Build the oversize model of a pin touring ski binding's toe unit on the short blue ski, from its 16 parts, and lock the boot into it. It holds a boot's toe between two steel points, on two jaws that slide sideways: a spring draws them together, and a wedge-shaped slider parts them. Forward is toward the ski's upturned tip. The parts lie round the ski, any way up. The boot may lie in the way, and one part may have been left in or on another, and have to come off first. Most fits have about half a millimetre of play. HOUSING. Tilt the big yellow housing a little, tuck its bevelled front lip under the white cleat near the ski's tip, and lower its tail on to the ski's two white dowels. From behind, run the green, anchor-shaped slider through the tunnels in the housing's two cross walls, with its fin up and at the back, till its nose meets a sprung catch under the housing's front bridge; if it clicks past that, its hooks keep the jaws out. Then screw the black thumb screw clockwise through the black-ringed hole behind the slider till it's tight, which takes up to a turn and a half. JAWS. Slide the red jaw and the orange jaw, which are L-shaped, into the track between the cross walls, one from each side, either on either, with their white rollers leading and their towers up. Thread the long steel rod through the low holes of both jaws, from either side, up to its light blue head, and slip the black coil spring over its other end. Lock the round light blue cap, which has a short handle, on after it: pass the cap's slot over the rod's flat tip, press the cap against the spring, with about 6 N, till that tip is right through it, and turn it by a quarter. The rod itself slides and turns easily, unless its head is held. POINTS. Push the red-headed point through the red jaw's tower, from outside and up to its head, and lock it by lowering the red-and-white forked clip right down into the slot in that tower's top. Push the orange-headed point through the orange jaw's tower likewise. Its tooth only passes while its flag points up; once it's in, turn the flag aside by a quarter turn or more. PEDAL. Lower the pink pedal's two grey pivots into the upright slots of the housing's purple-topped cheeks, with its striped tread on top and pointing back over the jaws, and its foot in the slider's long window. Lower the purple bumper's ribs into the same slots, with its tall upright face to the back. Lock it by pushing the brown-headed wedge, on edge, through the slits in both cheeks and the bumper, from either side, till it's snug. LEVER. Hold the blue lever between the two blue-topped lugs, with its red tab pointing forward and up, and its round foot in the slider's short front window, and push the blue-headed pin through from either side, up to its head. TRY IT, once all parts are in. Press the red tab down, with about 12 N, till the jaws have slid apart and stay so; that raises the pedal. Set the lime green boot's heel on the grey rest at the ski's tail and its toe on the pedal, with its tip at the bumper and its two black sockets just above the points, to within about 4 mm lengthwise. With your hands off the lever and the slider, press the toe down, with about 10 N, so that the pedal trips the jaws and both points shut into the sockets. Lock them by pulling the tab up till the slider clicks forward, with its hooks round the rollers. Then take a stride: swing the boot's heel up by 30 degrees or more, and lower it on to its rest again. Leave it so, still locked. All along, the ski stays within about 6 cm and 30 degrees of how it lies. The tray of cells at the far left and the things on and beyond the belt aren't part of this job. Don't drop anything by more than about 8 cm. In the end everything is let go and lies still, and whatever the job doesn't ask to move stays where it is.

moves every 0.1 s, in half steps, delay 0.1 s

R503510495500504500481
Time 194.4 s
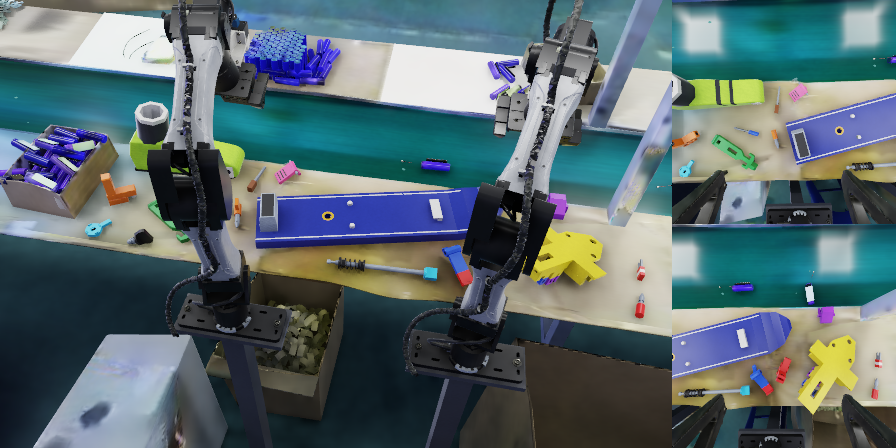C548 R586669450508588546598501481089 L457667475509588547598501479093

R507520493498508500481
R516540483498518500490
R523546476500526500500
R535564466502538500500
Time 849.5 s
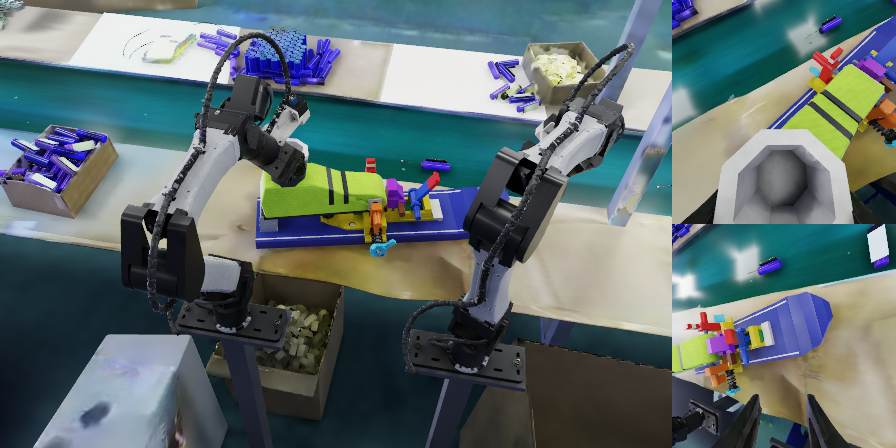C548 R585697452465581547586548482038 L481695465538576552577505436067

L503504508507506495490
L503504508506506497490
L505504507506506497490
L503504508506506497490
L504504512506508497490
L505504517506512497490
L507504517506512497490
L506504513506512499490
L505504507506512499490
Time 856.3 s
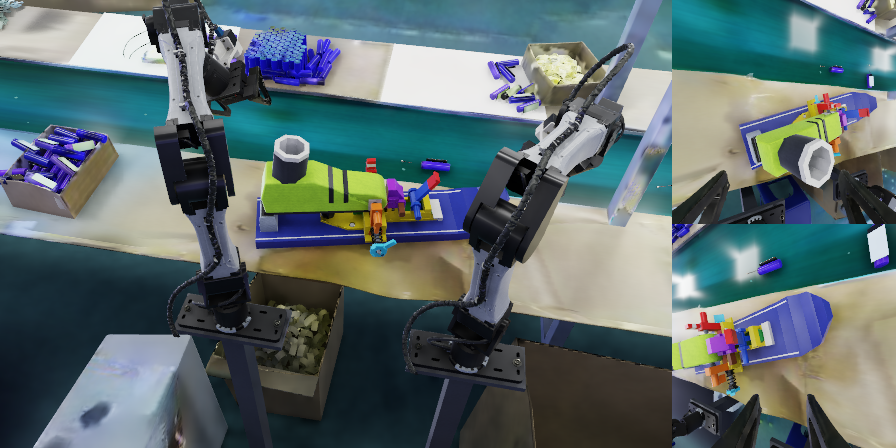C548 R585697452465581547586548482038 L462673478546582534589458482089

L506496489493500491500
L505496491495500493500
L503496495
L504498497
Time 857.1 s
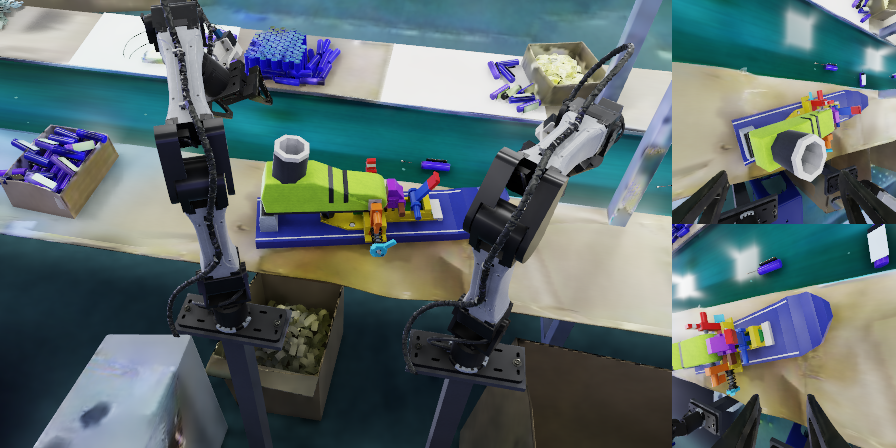C548 R585697452465581547586548482038 L463672476549581531587453484089

hold
hold
hold
hold
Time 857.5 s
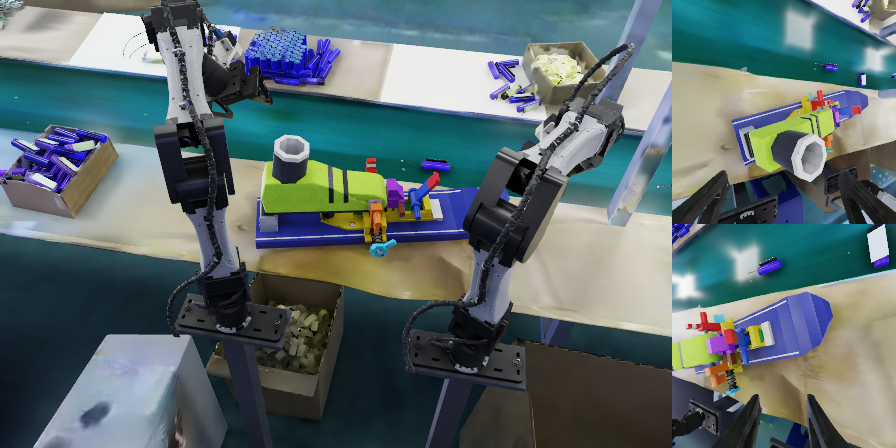C548 R585697452465581547586548482038 L463672476549581531587453484089

hold
hold
hold
hold
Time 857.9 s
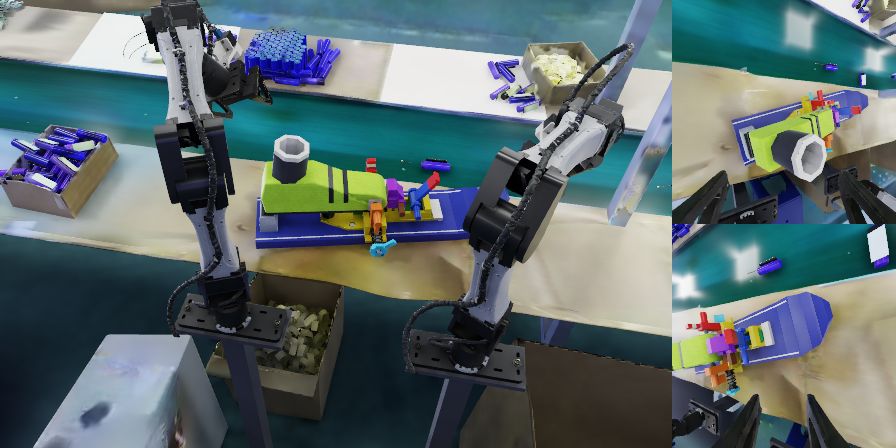C548 R585697452465581547586548482038 L463672476549581531587453484089

hold
hold
hold
hold
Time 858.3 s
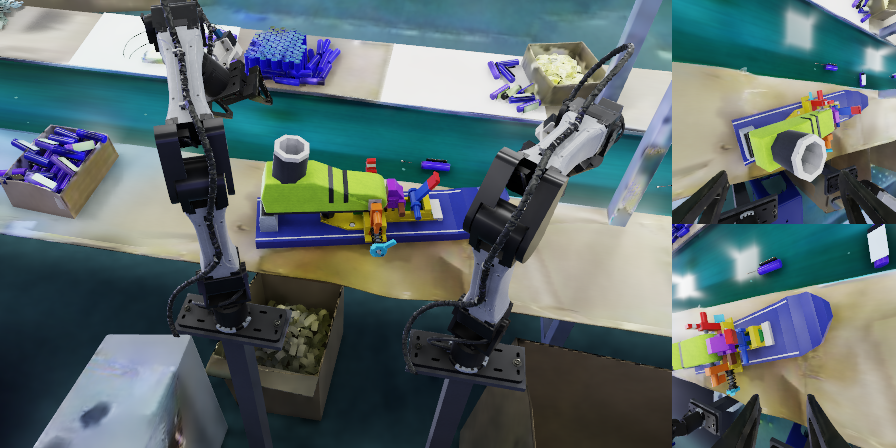C548 R585697452465581547586548482038 L463672476549581531587453484089

done
